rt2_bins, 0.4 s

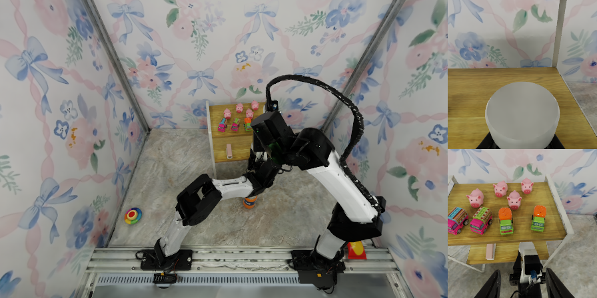R 313 -59 421, 86 4 -51, 6 -100 2, 45. L 416 -73 196, 99 9 -14, 9 -100 0, 37. Camera -126 75 878, 63 0 -78, 0 -100 0

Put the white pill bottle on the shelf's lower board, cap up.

0 128 128 128 128 128 128 130 128 128 128 128 129 128 75
